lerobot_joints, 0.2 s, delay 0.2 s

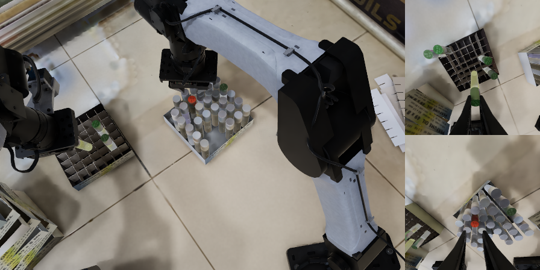R joints 32 122 111 -75 0 44, 365 -1 122, 6 4 -100, -21 -98 -5, 29. L joints 6 82 64 -61 6 3, 282 243 137, 20 -7 -98, 3 -100 8, 15. Camera 6 0 705, 40 -1 -92, -15 -99 -5
{"right_j1.pos": 31.9, "right_j2.pos": 122.5, "right_j3.pos": 111.3, "right_j4.pos": -74.7, "right_j5.pos": -0.2, "right_j6.pos": 43.9, "right_grip.pos": 30, "left_j1.pos": 5.7, "left_j2.pos": 81.9, "left_j3.pos": 64.2, "left_j4.pos": -61.1, "left_j5.pos": 5.6, "left_j6.pos": 2.8, "left_grip.pos": 16}

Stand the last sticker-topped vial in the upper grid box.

{"right_j1.pos": 32.5, "right_j2.pos": 124.6, "right_j3.pos": 111.4, "right_j4.pos": -75.2, "right_j5.pos": 0.3, "right_j6.pos": 45.0, "right_grip.pos": 31, "left_j1.pos": 5.9, "left_j2.pos": 82.3, "left_j3.pos": 62.0, "left_j4.pos": -57.7, "left_j5.pos": 6.2, "left_j6.pos": 4.0, "left_grip.pos": 11}
